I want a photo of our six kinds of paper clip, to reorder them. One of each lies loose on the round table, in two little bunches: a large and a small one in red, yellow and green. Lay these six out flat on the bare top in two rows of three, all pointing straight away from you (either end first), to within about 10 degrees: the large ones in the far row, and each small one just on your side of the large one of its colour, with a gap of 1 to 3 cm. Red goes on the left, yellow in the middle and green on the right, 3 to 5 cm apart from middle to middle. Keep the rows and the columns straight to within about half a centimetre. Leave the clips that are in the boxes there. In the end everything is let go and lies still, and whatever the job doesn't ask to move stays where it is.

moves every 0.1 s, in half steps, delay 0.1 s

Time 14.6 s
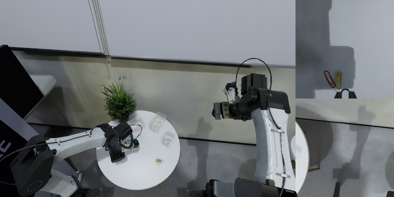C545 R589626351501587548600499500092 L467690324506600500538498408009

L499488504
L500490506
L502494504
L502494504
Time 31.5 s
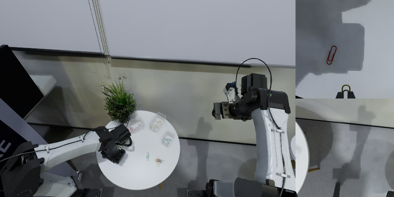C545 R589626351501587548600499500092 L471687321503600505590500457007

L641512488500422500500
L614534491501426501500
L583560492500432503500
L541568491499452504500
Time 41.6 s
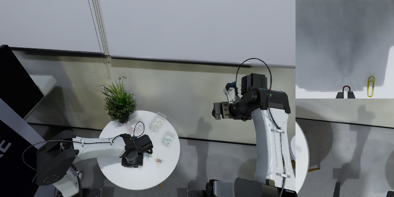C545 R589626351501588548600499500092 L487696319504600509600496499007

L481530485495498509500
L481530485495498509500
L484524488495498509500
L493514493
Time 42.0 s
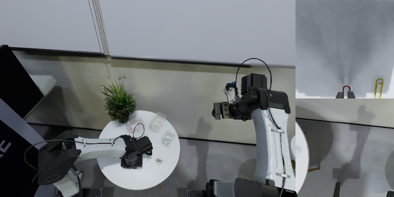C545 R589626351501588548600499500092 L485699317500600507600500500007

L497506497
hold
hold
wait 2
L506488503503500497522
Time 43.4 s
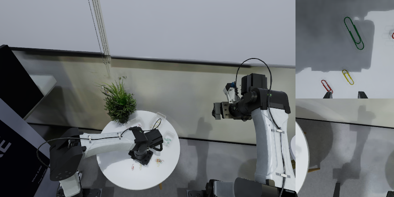C545 R589626351501588548600499500092 L501688322502600506578502437028

L616486522496668496500
L594484515497648494500
L575484509497624492500
L548490495497584492500
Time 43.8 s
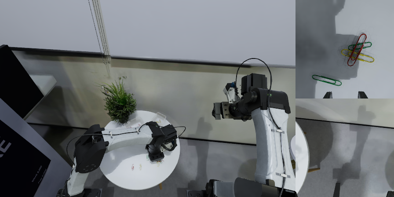C545 R589626351501588548600499500092 L515688326503600502517501401028

L536498484497550492500
L523496483495528493500
L519494488495516493500
L517492494495510493500
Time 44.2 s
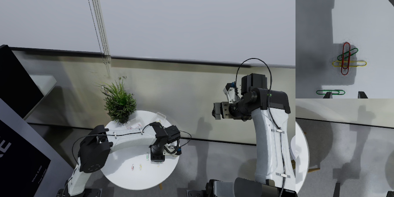C545 R589626351501588548600499500092 L517689324503600500498500400028

L517492496495506493500
L517492496495506493500
L517492496497506494500
L515492498498504493500
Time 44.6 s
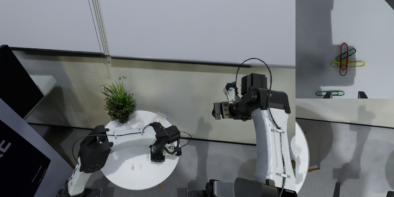C545 R589626351501588548600499500092 L517689324503600499496499400028

L511492499500502494500
L506492500
L504494501
L504494501
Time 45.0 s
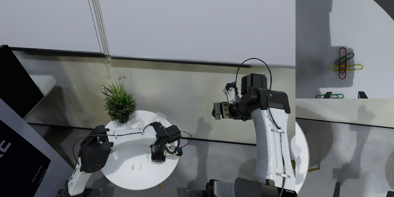C545 R589626351501588548600499500092 L519689324505600498495499400028

L501496501
hold
hold
L497512503500504500500
L495528506
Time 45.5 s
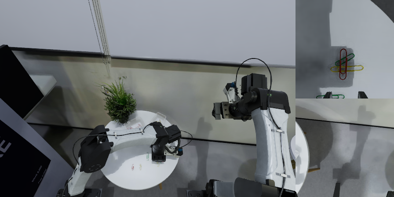C545 R589626351501588548600499500092 L519688324507600499495499400028

L486546506499508501500
L473564503496508507500
L469560499496508510500
L472552498496504510500
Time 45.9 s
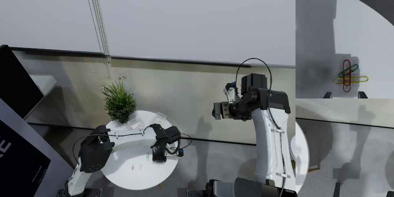C545 R589626351501588548600499500092 L521693325510599500490501401028

L473544500496502510500
L473542500495500509500
L473538500493498510500
L473536500495498512500
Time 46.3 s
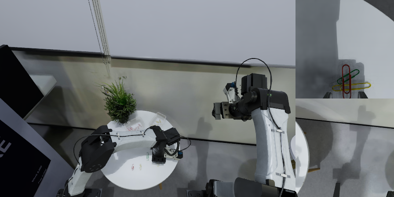C545 R589626351501588548600499500092 L521695325510599500488501401028

L473532500496498510500
L476528500495498509500
L476526500495498509500
L475526501495498509500
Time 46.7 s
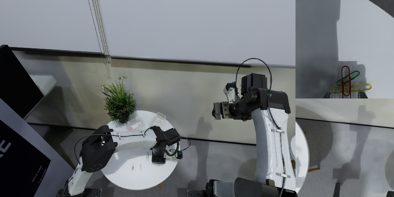C545 R589626351501588548600499500092 L520697325509600500488501401028

L479522500496498507500
L486516498497498506500
L494506497
hold
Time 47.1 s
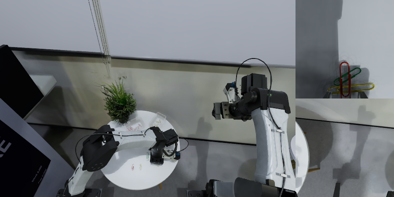C545 R589626351501588548600499500092 L518699325506600498489499401028

hold
hold
hold
L499502499
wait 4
L500500500500500500479
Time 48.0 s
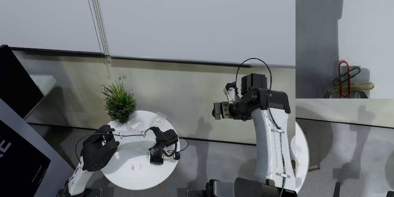C545 R589626351501588548600499500092 L518700325506600498489499401028

L500500500500500500479
L500500500500500500492
hold
hold
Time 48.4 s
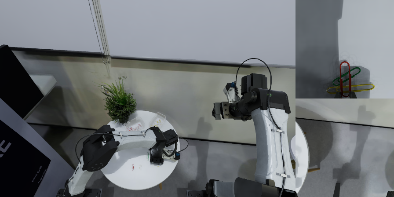C545 R589626351501588548600499500092 L518700325506600498489499401009

hold
L507488504503500497500
L513476506503500494500
L510460507
L510442504
L513432506504454496500
L515424508505408494500
L519430512508378491500
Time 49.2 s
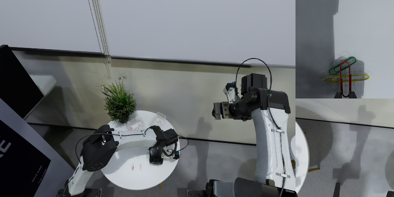C545 R589626351501588548600499500092 L515697324501600496505496400009

L519438515512368490500
L522442515514404488500
L520444513514442488500
L520446513512472487500
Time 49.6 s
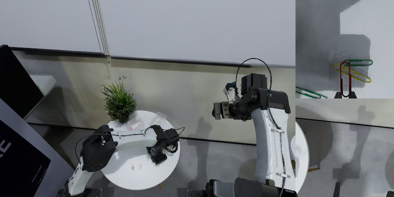C545 R589626351501588548600499500092 L515696324500600498554498416009

L520446513512486487500
L522446512512494487500
L522446512512498487500
L519454509509500490500
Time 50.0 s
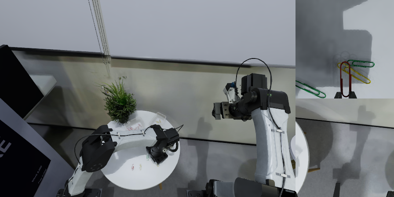C545 R589626351501588548600499500092 L517692325503600501559499419009

L510474507505500494500
L503494503
L497504500
L499504499
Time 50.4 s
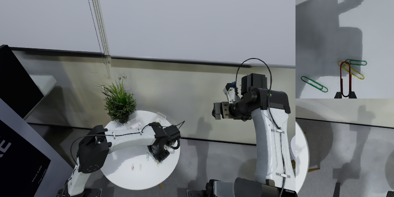C545 R589626351501588548600499500092 L518688326506600504559499420009

L499504499
L499504499
L499504499
L499504499
L499504499
L499504499
L499504499
L477500501499480501500
L458496505499460501500
L411490508499430501500
L378484516500406500500
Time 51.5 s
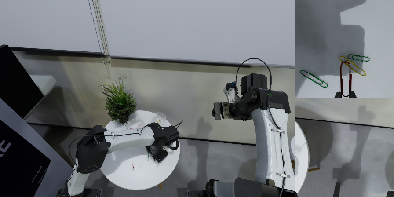C545 R589626351501588548600499500092 L513689324503600502569499428009

L361484528504390498500
L360492529504384498500
L383534521503396500500
L409572514501410501500
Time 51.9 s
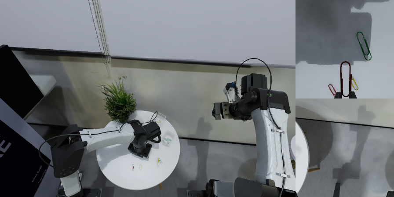C545 R589626351501588548600499500092 L491686329503600506597499474009

L445578501499440504500
L468566490497464506500
L487544494499482504500
L487540491497490506500
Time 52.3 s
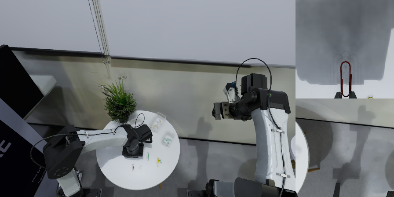C545 R589626351501588548600499500092 L487695329503600508600497497009

L485534492496492507500
L483530492496496507500
L484528494496496507500
L485526492496498507500
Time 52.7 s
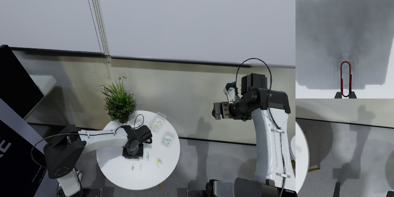C545 R589626351501588548600499500092 L487696329503600508600497499009

L485526492496498507500
L485526492496498507500
L487520494497498506500
L493512499
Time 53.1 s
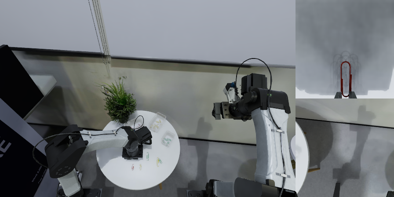C545 R589626351501588548600499500092 L485698328500600506600500500009

L497504500
hold
hold
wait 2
L506486505501500499519
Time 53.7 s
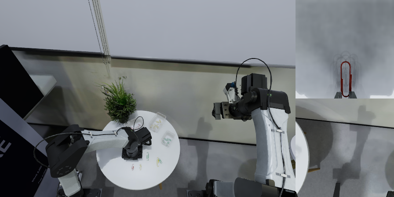C545 R589626351501588548600499500092 L485699328500600506600500500009

L510474509504500496519
L531450504504500496511
L555424502504502496500
L602420495503502494500
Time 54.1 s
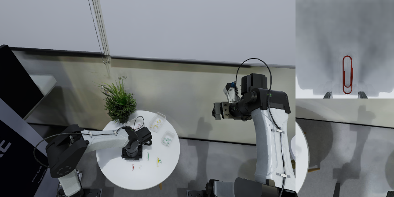C545 R589626351501588548600499500092 L487695327498600506600502500028

L631434487503502494500
L645464481
L648478480501500496500
L623484487
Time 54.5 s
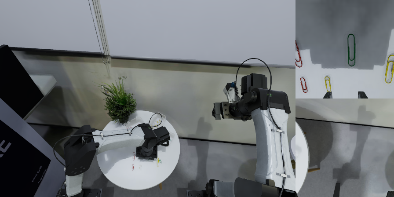C545 R589626351501588548600499500092 L509688324498600506600502495028

L596486493503496494500
L556492492501496496500
L534498490501496496500
L517498491
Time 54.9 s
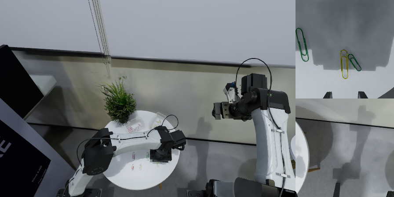C545 R589626351501588548600499500092 L520689322498600506600502496028

L514492497
L510492501
L510490501
L510490501
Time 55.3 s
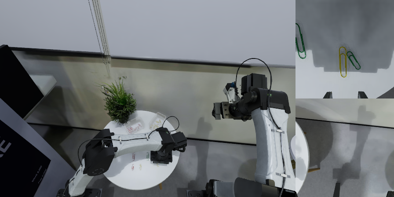C545 R589626351501588548600499500092 L520689321498600506600502497028

L510490501
L511490502
L507494501
L503496500
hold
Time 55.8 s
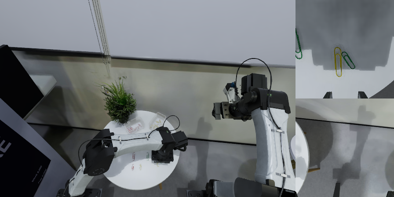C545 R589626351501588548600499500092 L521688321500600506600500497028

hold
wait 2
L496518496
L491534492
L480554487
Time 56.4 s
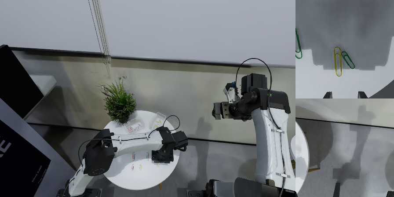C545 R589626351501588548600499500092 L522690321501600507600499497028

L469566483
L472552486
L477536490
L484524494
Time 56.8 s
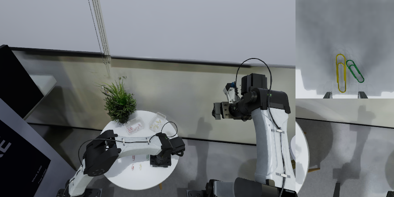C545 R589626351501588548600499500092 L520699320499600506600501497028

L487522496
L488514495
L487512496
L487510496
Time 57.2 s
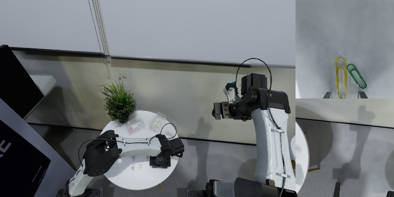C545 R589626351501588548600499500092 L520700320500600507600500497028

L487510496
L487510496
L487510496
L490506496
L493504499
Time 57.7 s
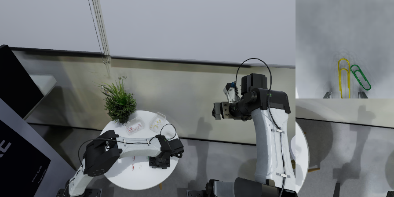C545 R589626351501588548600499500092 L519701319499600506600501497028

L493504499
L493504499
L494504497
L494504497
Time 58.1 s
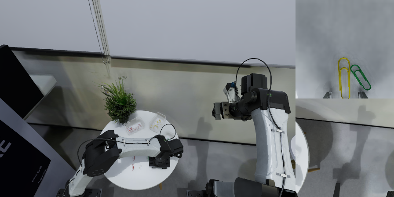C545 R589626351501588548600499500092 L519701319500600507600500497028

L493504499
L494504497
L496502499
L497502500
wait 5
L499502499500500500479
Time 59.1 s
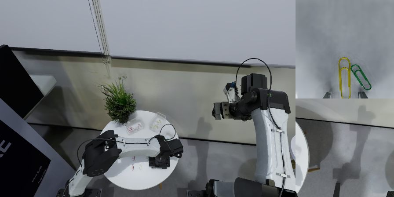C545 R589626351501588548600499500092 L519701319500600507600500497028

L499502499500500500479
L500502500500500500491
hold
hold
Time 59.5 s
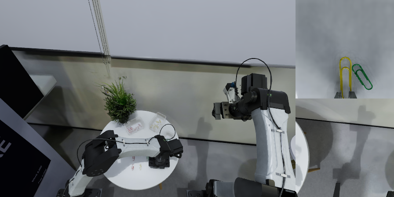C545 R589626351501588548600499500092 L518701319500600506600500497009

hold
L506488503503500497500
L512476505503500494500
L510456504
L509436505503500497500
L514424505503498494500
L530414511506496487500
L535424513508494483500
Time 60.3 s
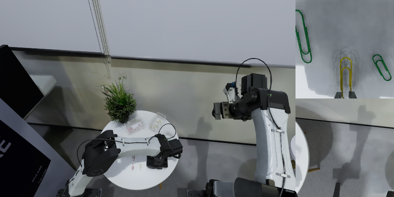C545 R589626351501588548600499500092 L514697317491600503600509497009

L536432514509494481500
L536438514508496480500
L538440515508496480500
L536442514508498480500
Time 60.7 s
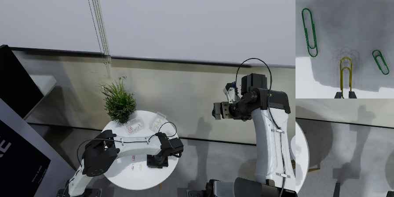C545 R589626351501588548600499500092 L514696317491600503600509499009

L537444512508498480500
L536446514509498481500
L536446514508498480500
L529452510508498483500
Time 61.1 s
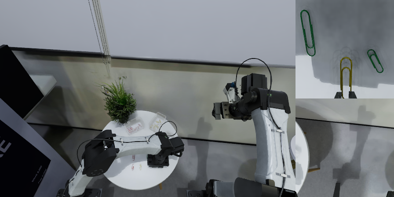C545 R589626351501588548600499500092 L516693318494600504600506500009

L519466506505500488500
L510486504
hold
L500504500
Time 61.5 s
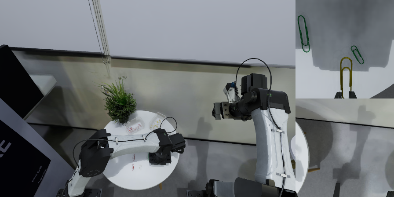C545 R589626351501588548600499500092 L518689319500600506600500500009

L499504499
L499504499
L499504499
L499504499
L499504499
hold
L499504499
L499504499
L472500510
L447494519
L404492534
L382486552
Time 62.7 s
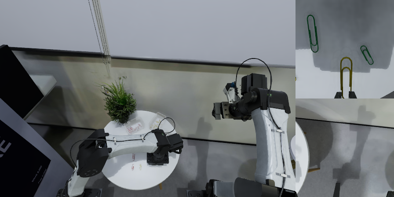C545 R589626351501588548600499500092 L512689321498600506600502501009

L383520551
L403558538
L438572511496508504500
L464564492496508507500
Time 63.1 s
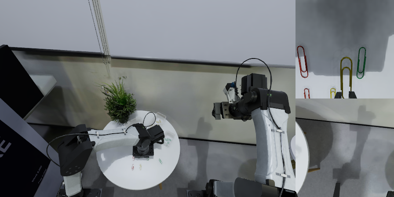C545 R589626351501588548600499500092 L496694328500600508600500503009

L488540489497506503500
L491534489496504504500
L490528488496502504500
L488526489495502506500
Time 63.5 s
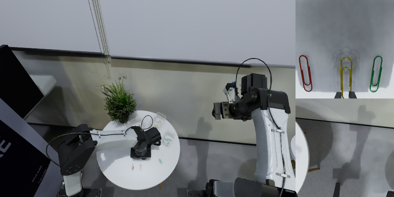C545 R589626351501588548600499500092 L496696329502600509600498502009

L487526488495502506500
L488524489495502506500
L487524491495502506500
L487524491495502506500
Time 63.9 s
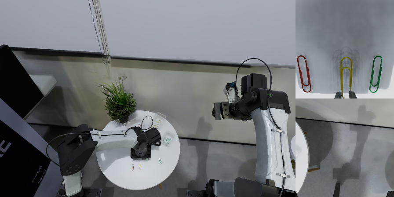C545 R589626351501588548600499500092 L496697328501600508600498501009

L491520492495502506500
L494514495
L498506496
hold
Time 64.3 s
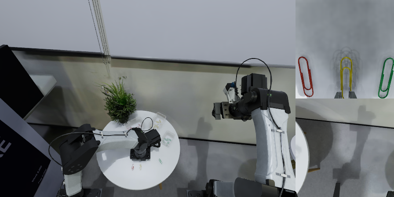C545 R589626351501588548600499500092 L495699327499600507600501501009

hold
hold
L506488503501500496523
L510474507503500494523
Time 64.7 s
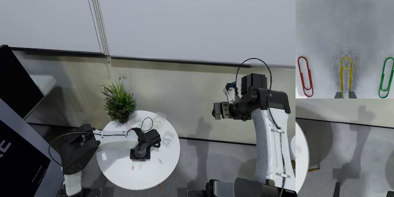C545 R589626351501588548600499500092 L495700327499600506600501500019

L540450498501484496513
L573426491501468496500
L628420484507446493500
L652432476505428494500
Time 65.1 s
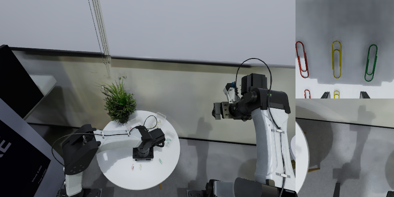C545 R589626351501588548600499500092 L504691325497600505600503508031

L639460478504422496500
L618480486507422493500
L568494505507442493500
L531500517505460494500
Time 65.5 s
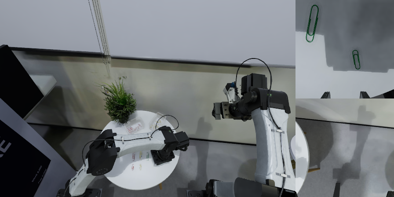C545 R589626351501588548600499500092 L523689320495600505593503538031

L509496519504476496500
L509490517504486496500
L509488514504490496500
L511488515504492496500
